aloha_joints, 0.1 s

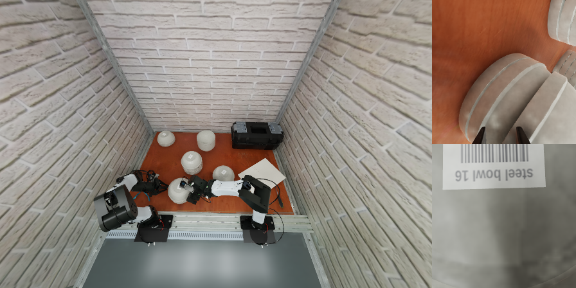R joints 67 103 58 -7 -6 -9, 159 111 51, 14 60 -78, 98 -22 1, 93. L joints 31 77 35 -61 45 2, 181 273 67, 22 -69 -69, 48 -54 70, 24. Camera -112 -50 877, 64 0 -77, 1 -100 1
[0.537, 1.351, 0.612, -1.060, 0.789, 0.028, 0.25, 1.176, 1.803, 1.021, -0.124, -0.099, -0.157, 1.00]

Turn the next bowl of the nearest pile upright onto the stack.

[0.492, 1.099, 0.622, -1.315, 0.922, -0.215, 0.26, 1.145, 1.722, 0.926, 0.065, -0.180, -0.213, 1.00]
